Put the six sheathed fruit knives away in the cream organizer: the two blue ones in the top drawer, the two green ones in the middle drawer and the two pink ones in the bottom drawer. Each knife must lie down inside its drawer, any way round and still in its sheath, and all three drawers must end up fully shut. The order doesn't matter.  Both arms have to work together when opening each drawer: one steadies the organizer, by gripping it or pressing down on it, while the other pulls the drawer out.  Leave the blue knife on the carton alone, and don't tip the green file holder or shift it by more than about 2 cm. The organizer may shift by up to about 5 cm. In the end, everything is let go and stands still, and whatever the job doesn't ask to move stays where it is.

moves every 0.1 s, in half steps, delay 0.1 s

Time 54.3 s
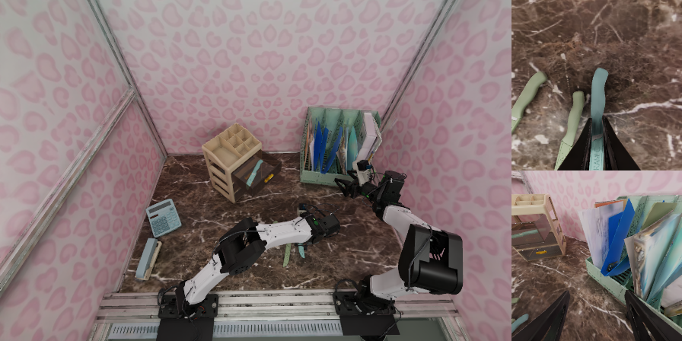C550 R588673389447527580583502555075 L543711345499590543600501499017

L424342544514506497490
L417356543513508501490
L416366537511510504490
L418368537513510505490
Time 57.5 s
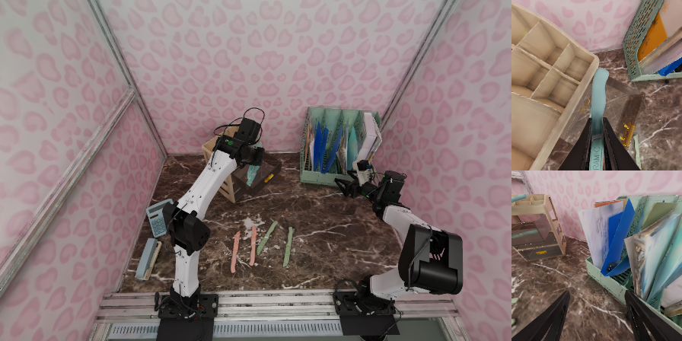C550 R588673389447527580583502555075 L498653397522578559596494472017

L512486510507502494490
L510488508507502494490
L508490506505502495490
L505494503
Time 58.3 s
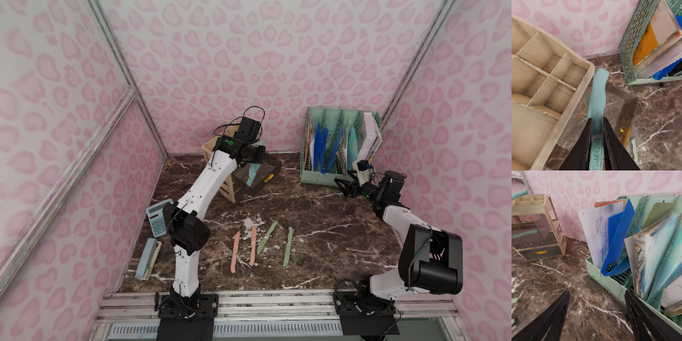C550 R588673389447527580583502555075 L500652399525575561595492471017

L497498497
L498496498
L498496498
L498494498
L498494498
L500494498
L500494498
L498494498
L498494498
L500494498
L500494498
L500494498
L500494498
L500518498500500500509
L500542500
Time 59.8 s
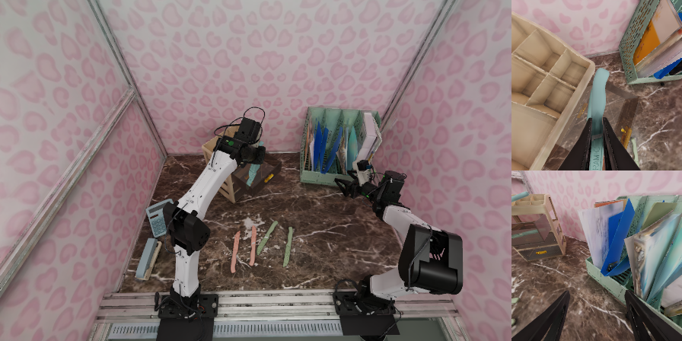C550 R588673389447527580583502555075 L499652399525575561595492471017

L502570500496502501500
L510576506496502499500
L512562510498502498500
L518548506489506498500
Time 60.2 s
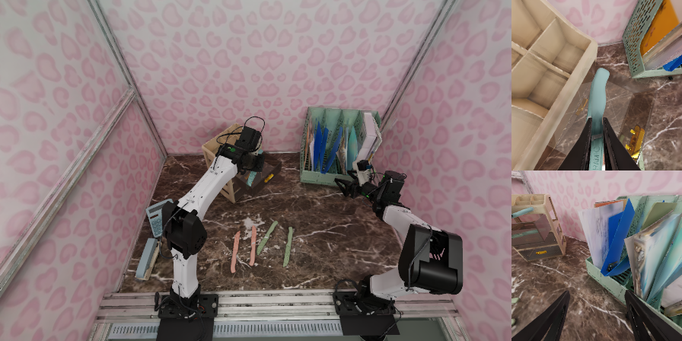C550 R588673389447527580583502555075 L499665397524579556595493470017

L519536504483508498500
L521538501477510499500
L515548501478508501500
L510562492472508504500
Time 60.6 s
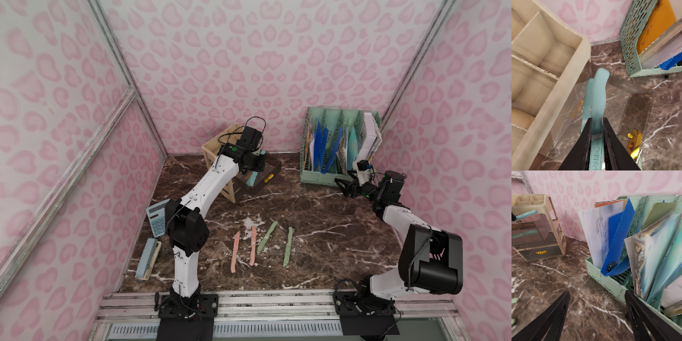C550 R588673389447527580583502555075 L501664398528580553594489468017

L508562488473508506500
L510556492475506506500
L508554492475506506500
L508554490475506506500
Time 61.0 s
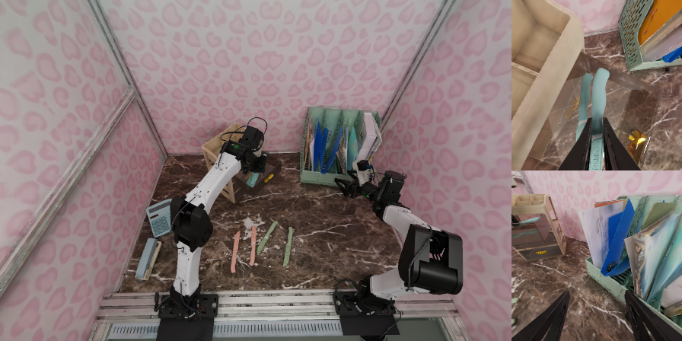C550 R588673389447527580583502555075 L502668397528584546593487466017

L508556490475506506500
L504552489477506505500
L502546491482504504500
L501540494484502503500
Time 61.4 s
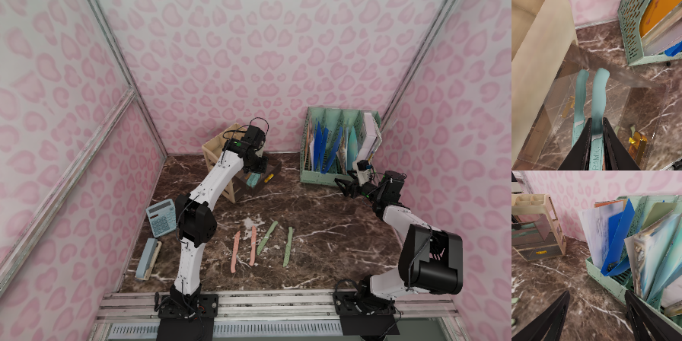C550 R588673389447527580583502555075 L503670396529587540593486465017

L501538496488502503500
L502536498489502505500
L502536498489502505500
L502534498491502504500
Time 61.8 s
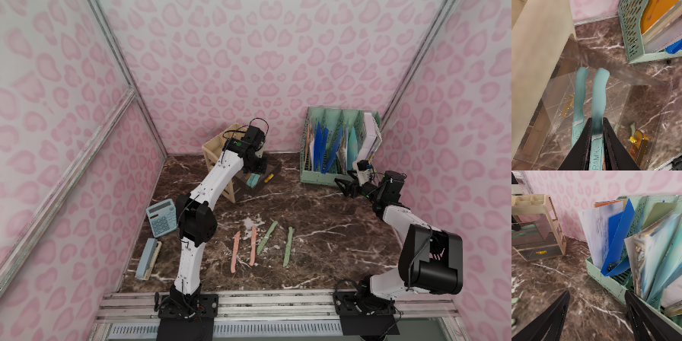C550 R588673389447527580583502555075 L503672396528588537592485465017

L500524498494500501500
L500508498
hold
hold
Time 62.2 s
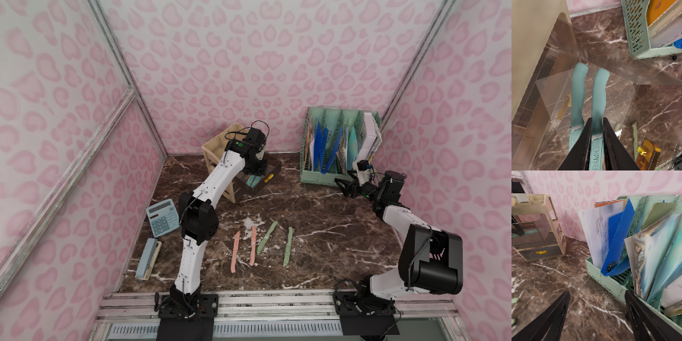C550 R588673389447527580583502555075 L503675396528590535592485465017

hold
L500496502
L500492502
L501490504
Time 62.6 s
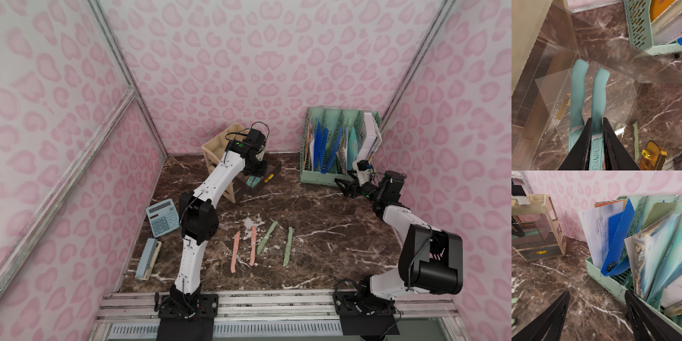C550 R588673389447527580583502555075 L503676395527590534592485465017

L500492502
L500492502
L500492500
L500492500
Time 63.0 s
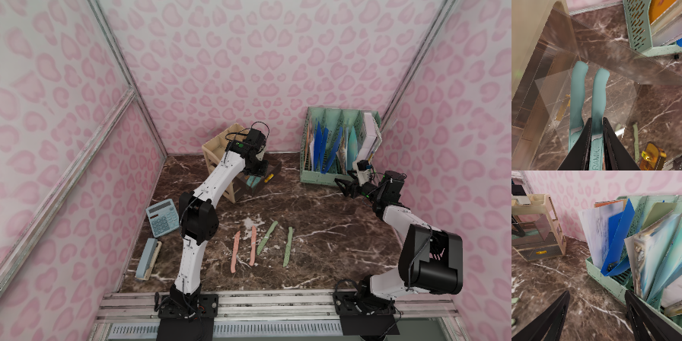C550 R588673389447527580583502555075 L503676396528590534592485465017

L500492500
L500492500500500500514
L500492500500500500506
L500492500
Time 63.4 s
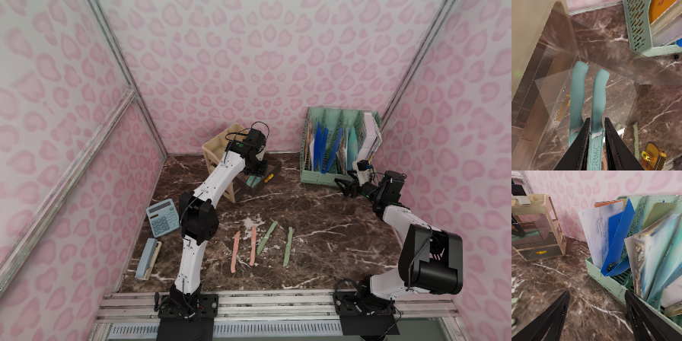C550 R588673389447527580583502555075 L503676396528590535592485465025

L500496498
hold
L499502496
hold
